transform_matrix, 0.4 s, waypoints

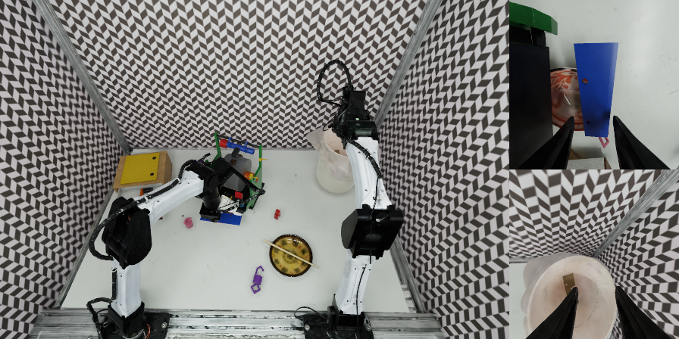R 556 -392 337, 75 -43 -50, -21 -88 43, 50. L 342 86 86, 5 -1 -100, -99 15 -5, 53. Camera -103 -68 887, 63 2 -78, 1 -100 -1
right matrix: 0.627 -0.215 0.748 0.556 0.214 -0.876 -0.431 -0.392 0.749 0.431 -0.504 0.337; gripper: 0.050
left matrix: -0.152 -0.987 0.053 0.342 -0.988 0.152 -0.013 0.086 0.005 -0.054 -0.999 0.086; gripper: 0.053

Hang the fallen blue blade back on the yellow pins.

right matrix: 0.627 -0.215 0.749 0.556 0.213 -0.877 -0.431 -0.392 0.749 0.430 -0.504 0.337; gripper: 0.051
left matrix: -0.153 -0.988 0.033 0.339 -0.988 0.153 -0.003 0.088 -0.002 -0.033 -0.999 0.086
